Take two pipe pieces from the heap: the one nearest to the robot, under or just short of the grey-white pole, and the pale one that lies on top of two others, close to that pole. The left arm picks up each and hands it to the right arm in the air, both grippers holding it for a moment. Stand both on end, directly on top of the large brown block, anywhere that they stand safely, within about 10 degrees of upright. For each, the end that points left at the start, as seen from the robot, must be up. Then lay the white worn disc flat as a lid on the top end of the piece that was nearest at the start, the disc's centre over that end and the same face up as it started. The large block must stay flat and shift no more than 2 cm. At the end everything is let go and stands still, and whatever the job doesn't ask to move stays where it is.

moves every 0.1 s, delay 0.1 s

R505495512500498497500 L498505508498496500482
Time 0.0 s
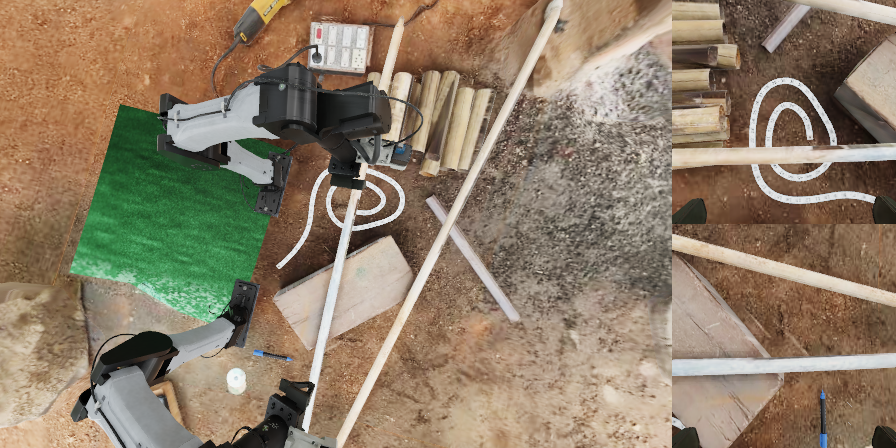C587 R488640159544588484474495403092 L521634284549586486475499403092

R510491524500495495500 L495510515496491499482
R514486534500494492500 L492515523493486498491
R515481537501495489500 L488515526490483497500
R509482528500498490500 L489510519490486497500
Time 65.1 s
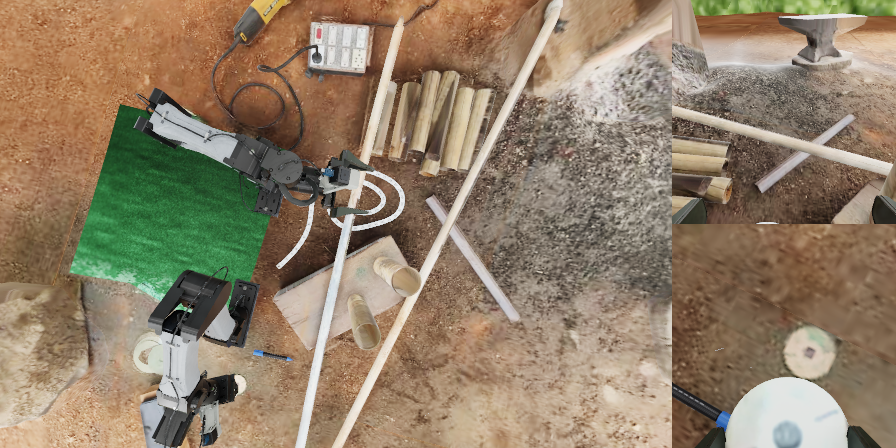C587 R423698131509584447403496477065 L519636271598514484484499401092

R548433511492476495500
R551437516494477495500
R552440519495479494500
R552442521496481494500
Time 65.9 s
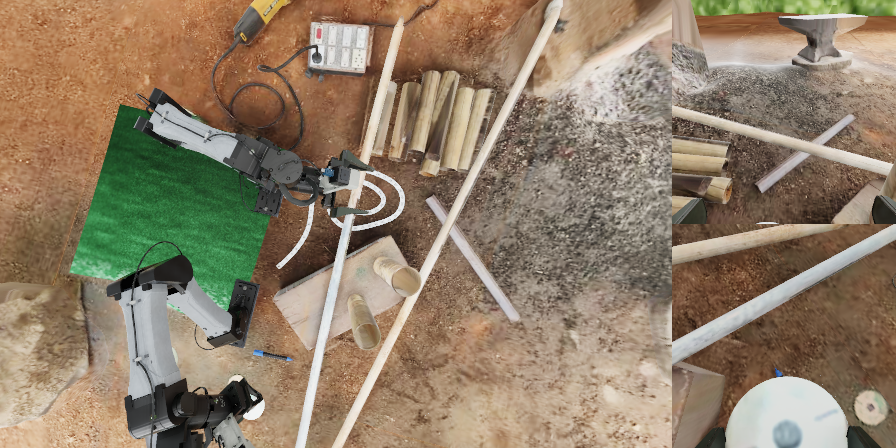C587 R454661146542577453428496430065 L519636271598514484484499401092

R542449522501491497500
R542450523501491497500
R543450523500491497500
R543454527500490497500
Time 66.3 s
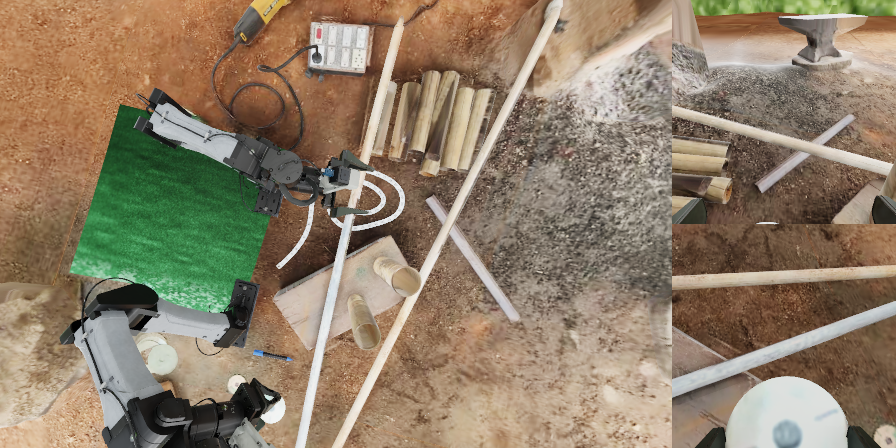C587 R469645155553576462445498417065 L519636271598514484484499401092

R543456531500489497500
R537466530500491497500
R531473528500493497500
R526479527500494498500
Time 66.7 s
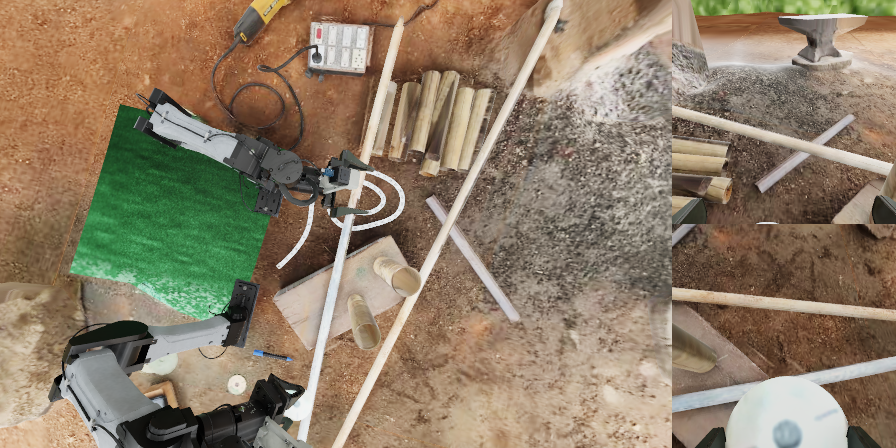C587 R484633166560575472460498408064 L519636271598514484484499401092

R518482519500496498500
R518487521500496498500
R520490527500494499500
R524490534500492499500
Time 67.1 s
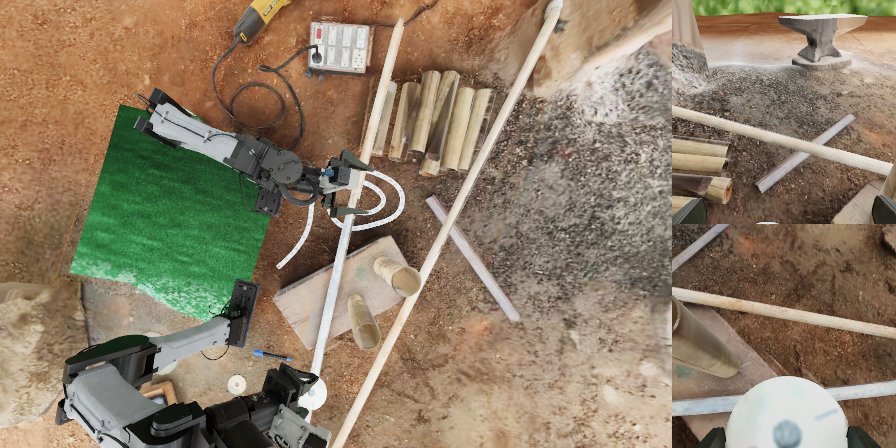C587 R491629174563574477469497405064 L519636271598514484484499401092

R519491525501495498500
R518492524501495498500
R518490524500495497500
R520490527500494497500
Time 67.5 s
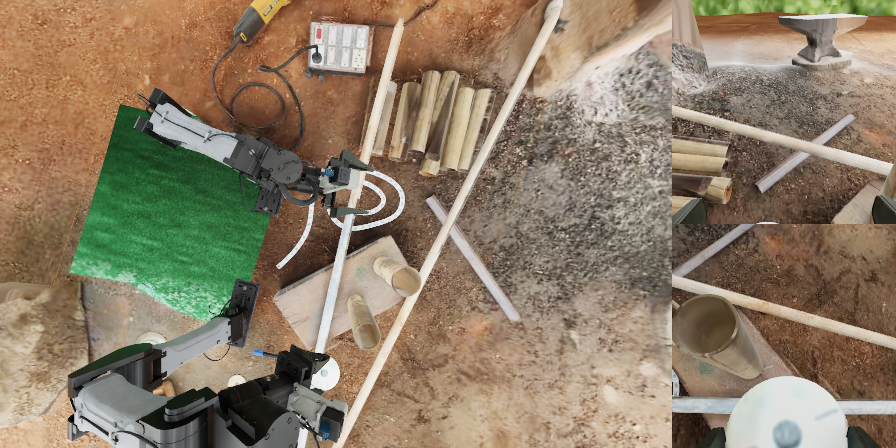C587 R498628183565574483478497402064 L519636271598514484484499401092

R517492523500496498500
R513492517501497498500
R511492514501498497500
R510492513501498497500
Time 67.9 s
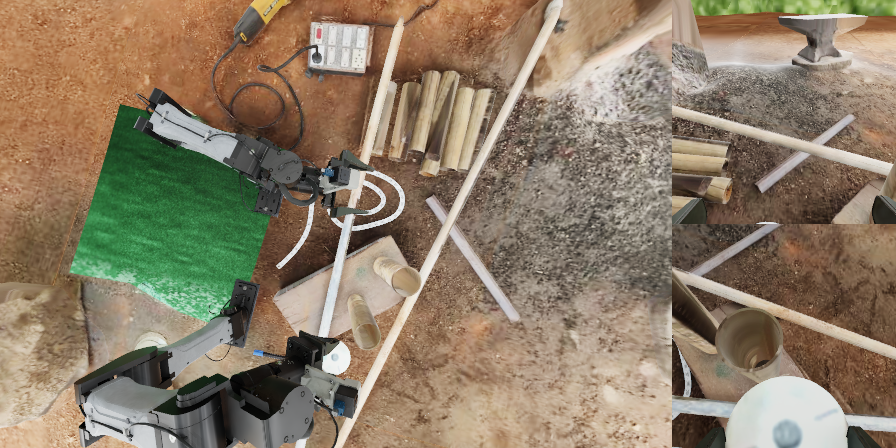C587 R502628190566574487485496401064 L519636271598514484484499401092

R509492512501498498500
R509493511
R508493510501499498500
R508493510501498498500
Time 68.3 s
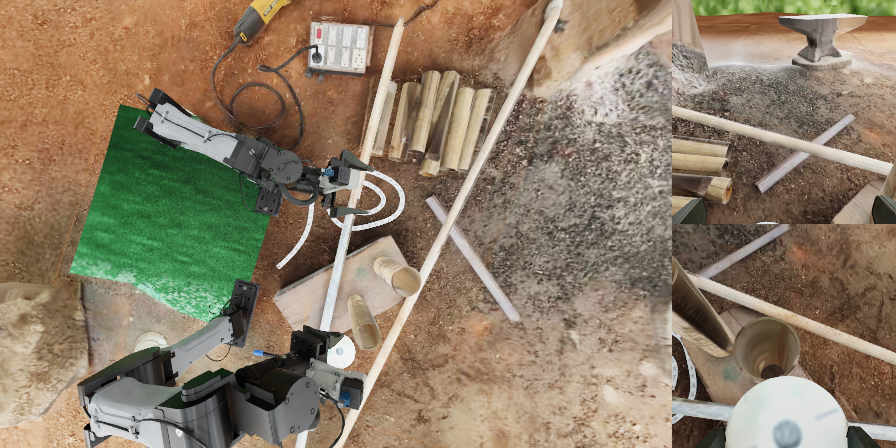C587 R504628193567573489488496401064 L519636271598514484484499401092

R508492510501498498500
R507493509
R505494507
R503494505
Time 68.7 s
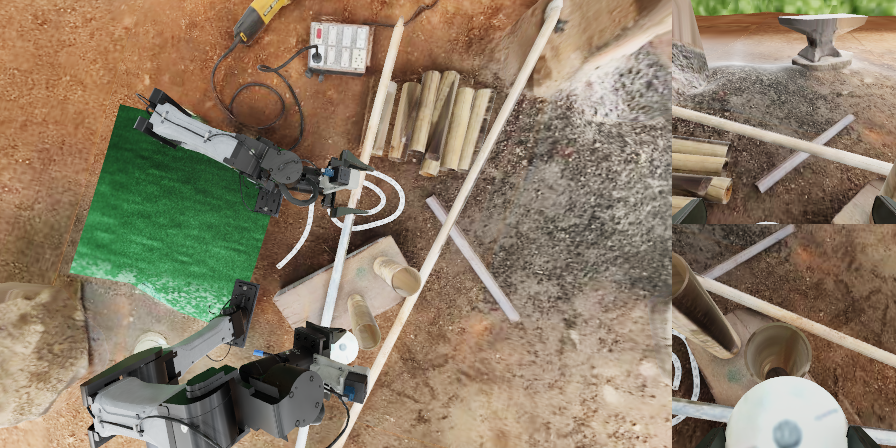C587 R506627195567573490489496401064 L519636271598514484484499401092

R503493504
R503493504
R503493504
R503494504
R503494504
R502495503
R502496503
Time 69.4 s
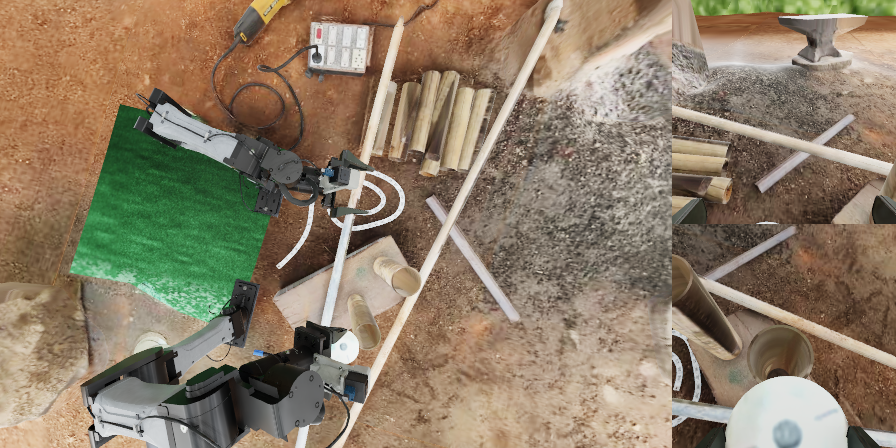C587 R506627196568573490490496401064 L519636271598514484484499401092

R502496503
R502497503
R502497503
R502497503
R502497503
R502497503
R501497501
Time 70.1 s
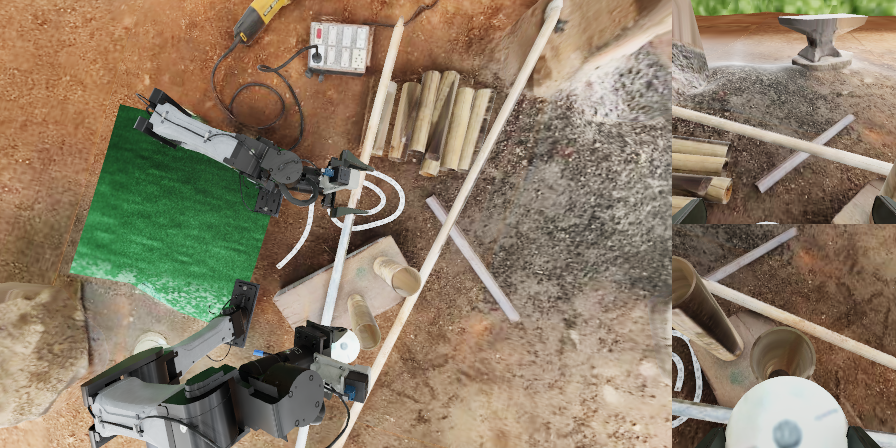C587 R506626196568573491490497401064 L519636271598514484484499401092

R501498500
hold
hold
hold
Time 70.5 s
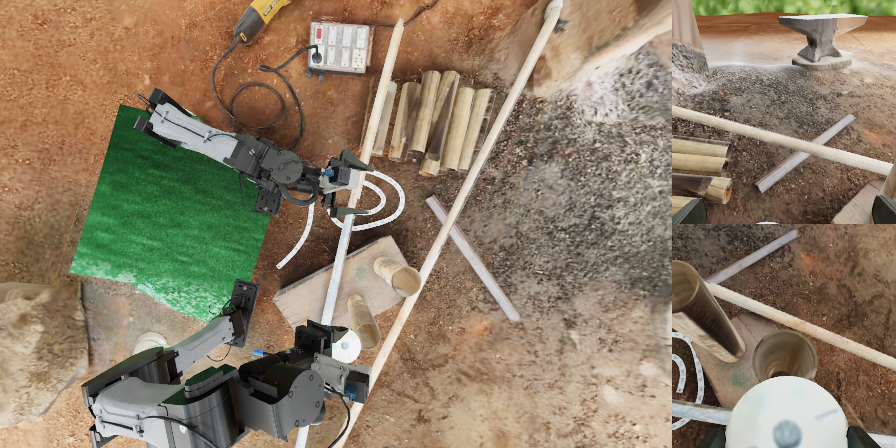C587 R507626196568572491490497401064 L519636271598514484484499401092

R511505499500500504500
R523511498500500508500
R529518498501500511500
R526519497501500511500
R520514498502499509500
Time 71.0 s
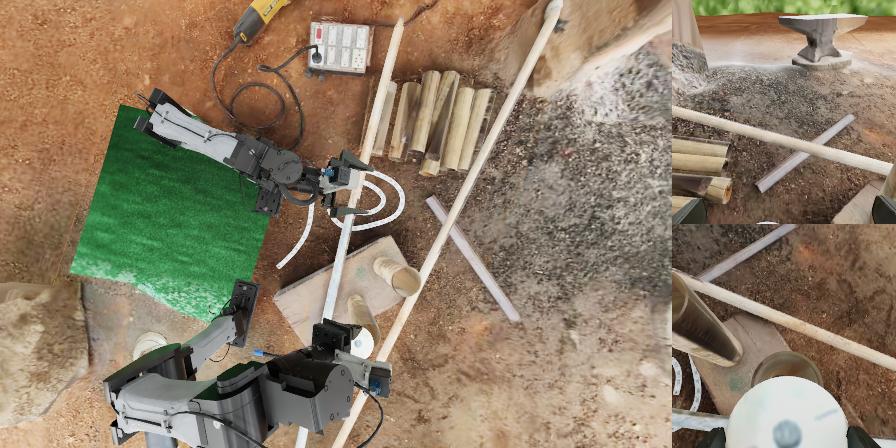C587 R514629197563577489489496401064 L519636271598514484484499401092

R513510499502498506500
R508511499502498504500
R503509499502497504500
R501510498501498503500
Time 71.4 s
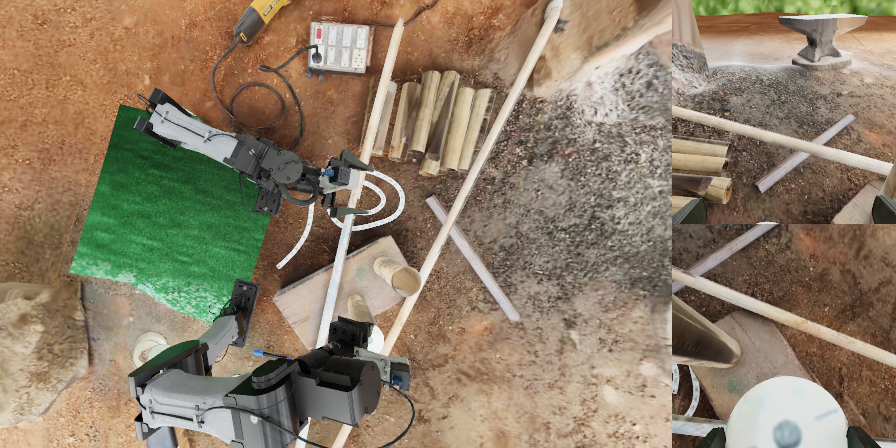C587 R519632197558581490488496401064 L519636271598514484484499401092

R501512499501498503500
R500514499501498502500
R498517498501498503500
R495516498501498503500
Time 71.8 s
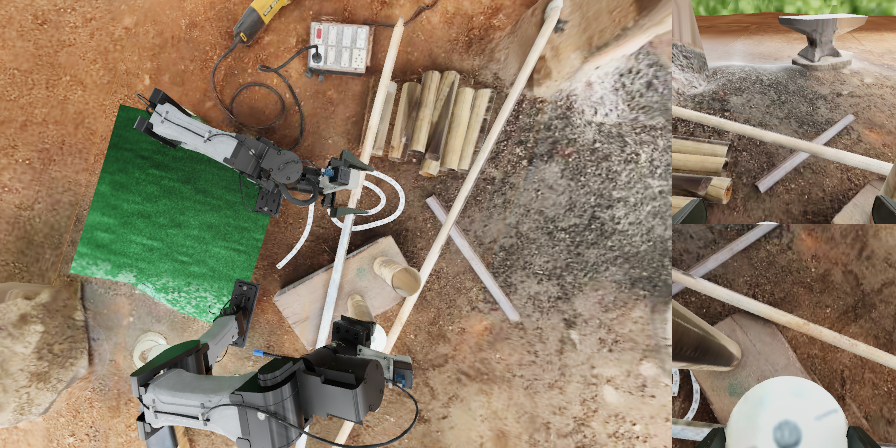C587 R521634197558581490488496401064 L519636271598514484484499401092

R494511498
R493506497
R493503497
R493502497
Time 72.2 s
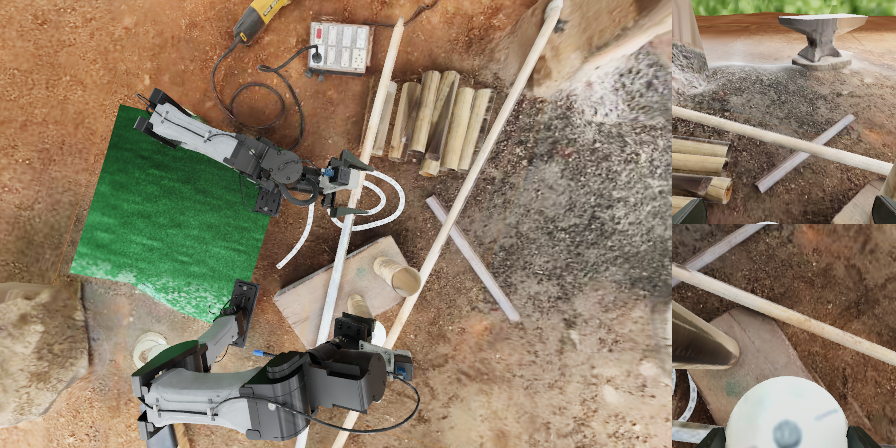C587 R521638197557582490489496401064 L519636271598514484484499401092

R493501497
R493501497
R493501497
R493501497
R493501497
R493501497
R493501498
R495501498
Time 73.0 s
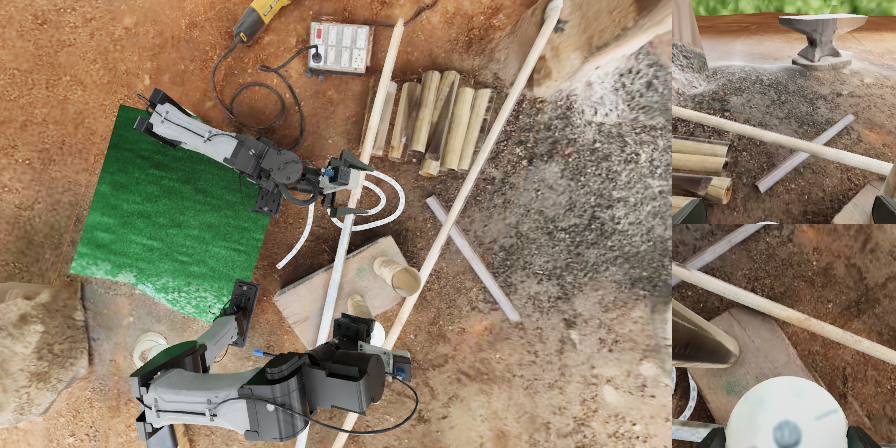C587 R521638197557582490489496401064 L519636271598514484484499401092

R497502500
R498503499
R498503500
R498502499
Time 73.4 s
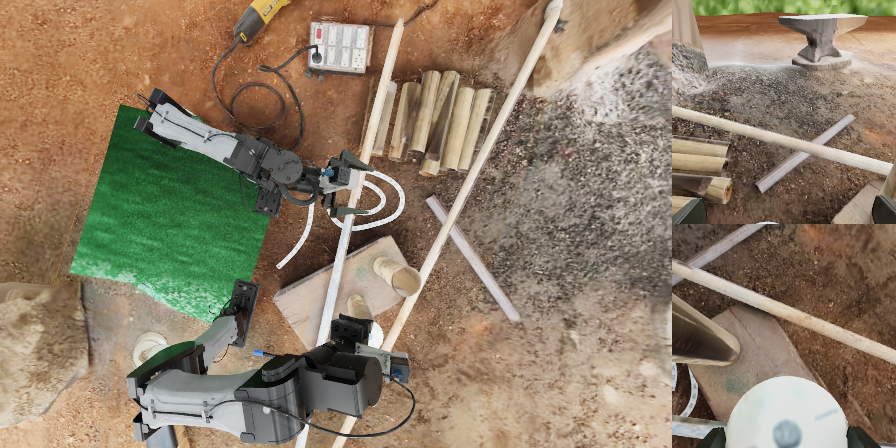C587 R520637197557582491490496401064 L519636271598514484484499401092

R498502499
R499502499
R499502499
R499502499
R498502499
R499502499
R499501500
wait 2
R499500500500499500524
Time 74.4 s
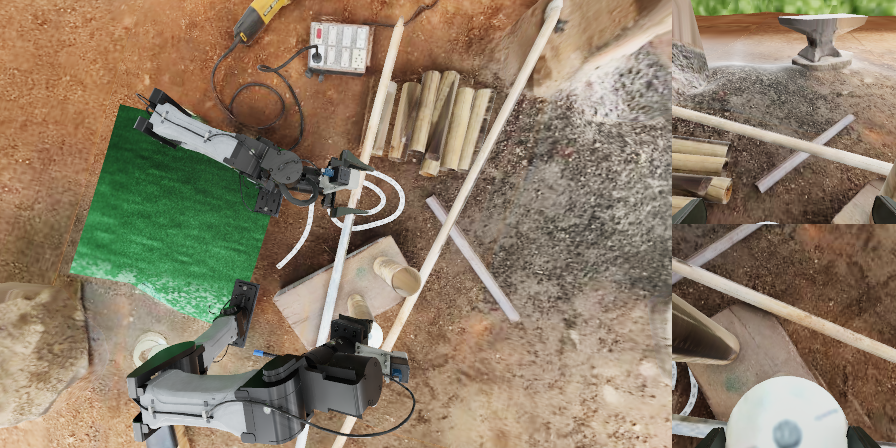C587 R520638196557582491490496401064 L519636271598514484484499401092

R499500500500499500524
R499500500500500500513
hold
hold
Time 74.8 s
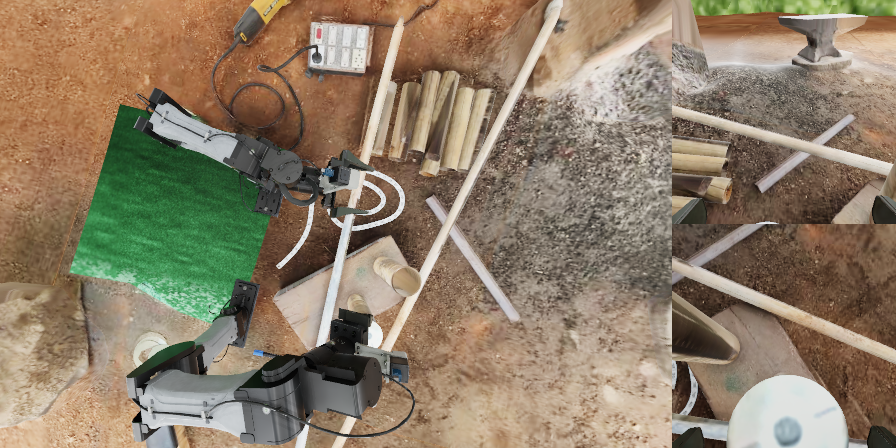C587 R520638197557582492490496401087 L519636271598514484484499401092

hold
R497490500500500498500
R494480500500500495500
R487470500499500490500
R480461500499500486500
R475465499498501485500
R475478500498501489500
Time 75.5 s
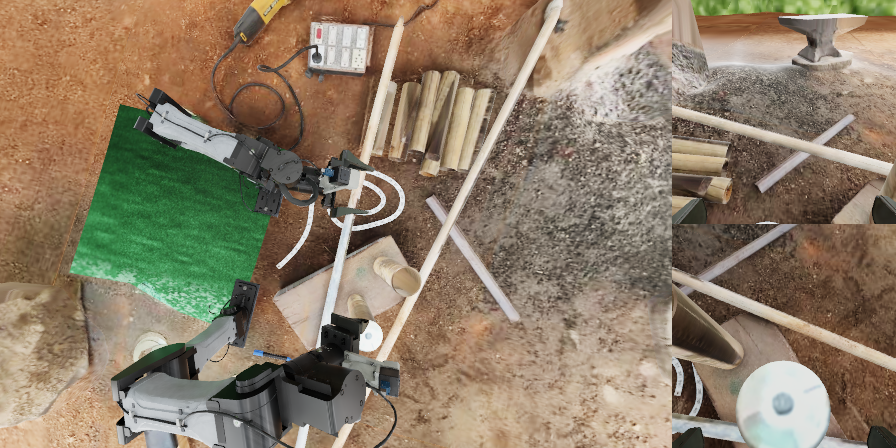C587 R515629196565575492490499401087 L519636271598514484484499401092

R480492500497501493500
R487498500497501495500
R491500500498501497500
R492499500498502497500
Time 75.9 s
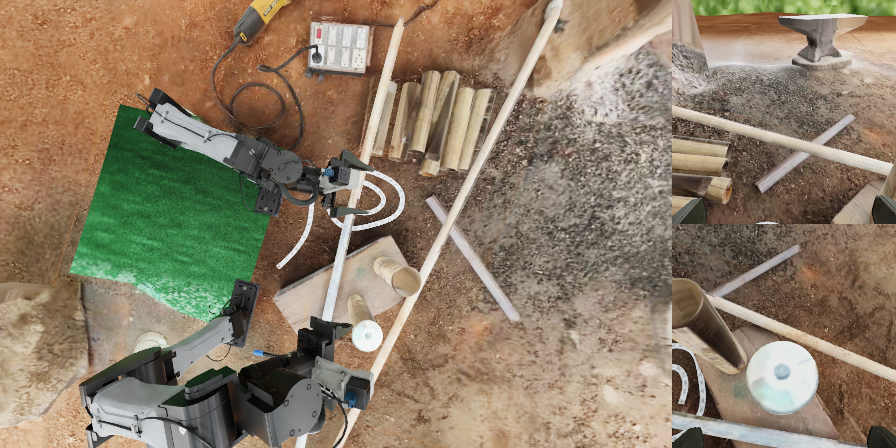C587 R508624196573568492491499400087 L519636271598514484484499401092

R493499501498502497500
R493499501498502498500
R494498500499502498500
R494498500499502497500
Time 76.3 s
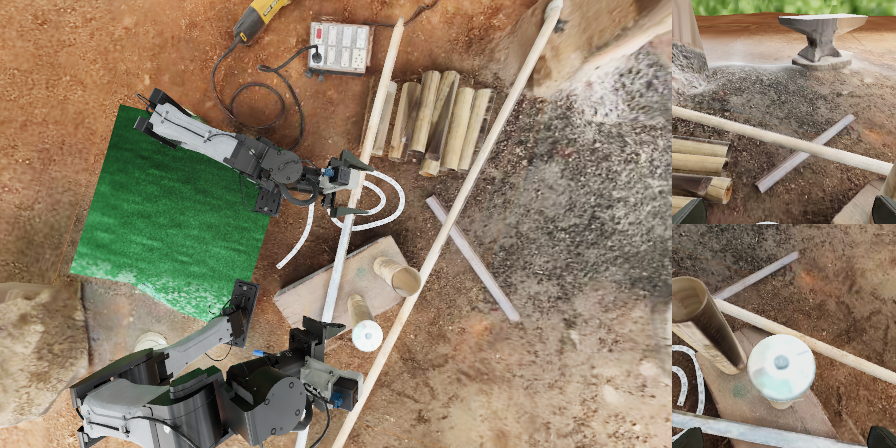C587 R505623196575565492491498400087 L519636271598514484484499401092

R495499500499502497500
R497500500
hold
R502503501
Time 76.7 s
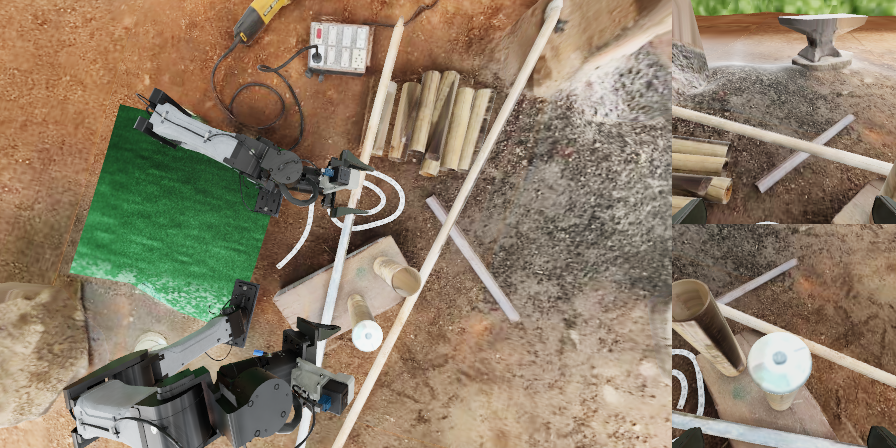C587 R503622195578563492490498400087 L519636271598514484484499401092

R502503502
R502503501
R502502500
R502502500
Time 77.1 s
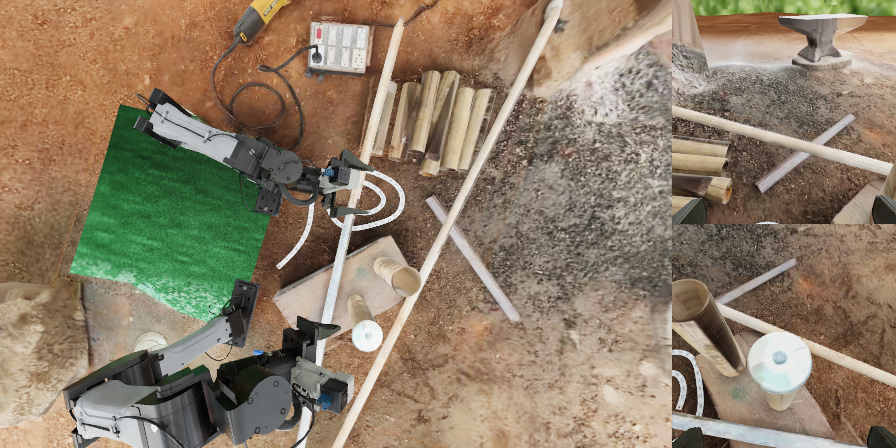C587 R503622196578562491490498401087 L519636271598514484484499401092

R502502501
R502502501
R502502501
R502502501
R502502501
R502502501
R502502501
R502502500
R502502500
R502502500
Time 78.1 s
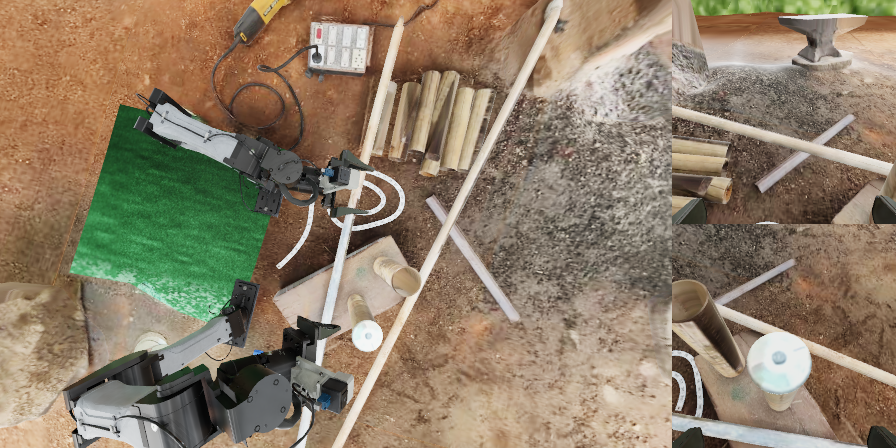C587 R503622196578562490489498401087 L519636271598514484484499401092

R502502501
R502502501
R502502501
R502502500
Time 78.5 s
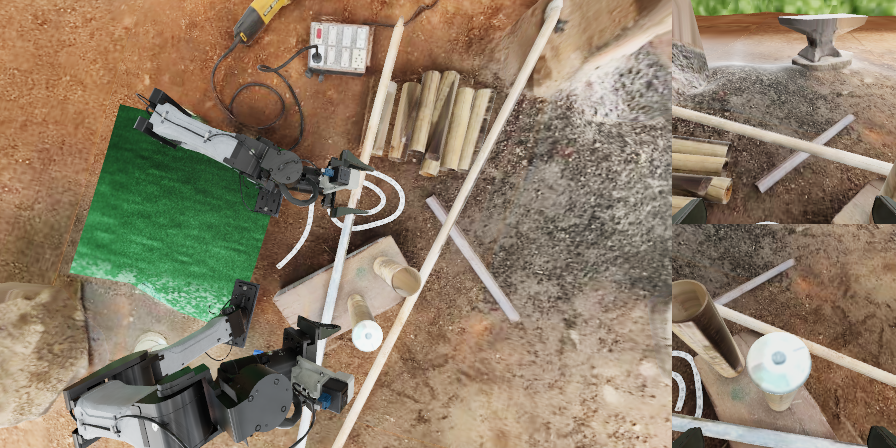C587 R503622196578562490489498401087 L519636271598514484484499401092

R502502500
R502501500
hold
hold
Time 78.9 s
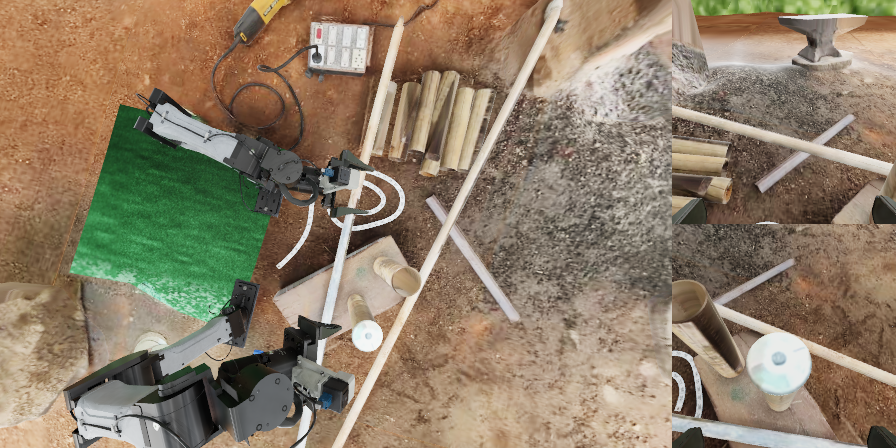C587 R503623196577562490489498401087 L519636271598514484484499401092

hold
hold
hold
hold
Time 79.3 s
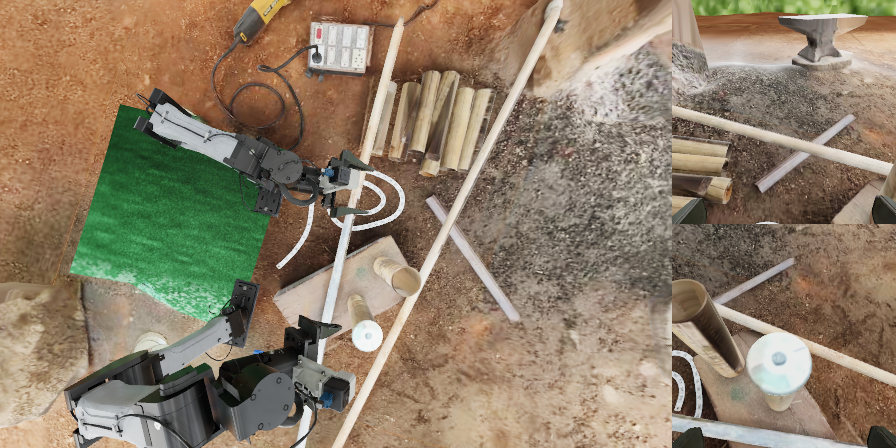C587 R503623196577563490489498401087 L519636271598514484484499401092

done
